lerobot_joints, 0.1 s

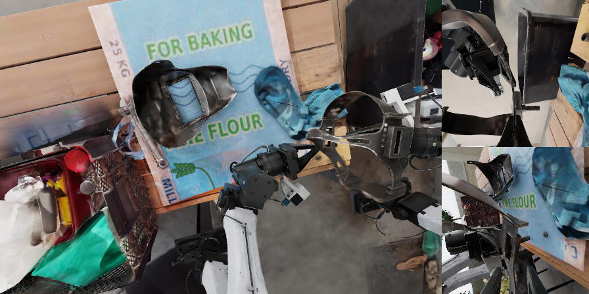R joints 17 79 54 -24 -47 49, 293 -92 187, 22 83 -52, -12 -50 -86, 29. L joints -29 103 36 64 56 93, 283 -5 170, 9 -100 -3, 2 3 -100, 3. Camera 432 235 623, -19 -6 -98, -23 -97 10
{"right_j1.pos": 17.1, "right_j2.pos": 79.4, "right_j3.pos": 54.1, "right_j4.pos": -23.6, "right_j5.pos": -46.7, "right_j6.pos": 49.0, "right_grip.pos": 31, "left_j1.pos": -28.8, "left_j2.pos": 102.8, "left_j3.pos": 36.3, "left_j4.pos": 63.7, "left_j5.pos": 55.9, "left_j6.pos": 93.3, "left_grip.pos": 4}

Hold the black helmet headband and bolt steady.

{"right_j1.pos": 18.3, "right_j2.pos": 80.5, "right_j3.pos": 53.4, "right_j4.pos": -20.8, "right_j5.pos": -45.6, "right_j6.pos": 53.0, "right_grip.pos": 32, "left_j1.pos": -28.8, "left_j2.pos": 102.8, "left_j3.pos": 36.3, "left_j4.pos": 63.7, "left_j5.pos": 55.9, "left_j6.pos": 93.3, "left_grip.pos": 0}
